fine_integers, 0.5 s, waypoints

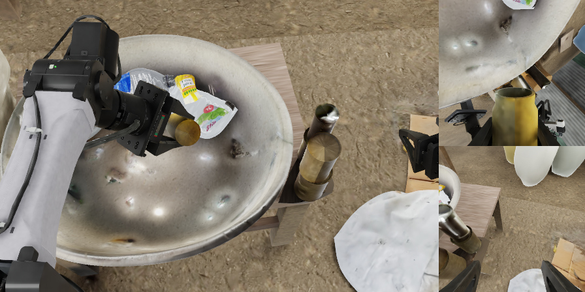R 359 -318 234, 82 27 -50, 33 -94 2, 70. L 330 99 282, 21 -62 -76, 77 -38 52, 42. Camera -2 20 863, 46 3 -89, 2 -100 -2
35881,-31761,23421,-25628,-4497,-14801,6982,32982,9924,28217,21518,11421,-1490,4215

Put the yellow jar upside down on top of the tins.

35881,-31761,23421,-25625,-4504,-14810,7046,32661,-5417,31600,18134,13153,-9905,0
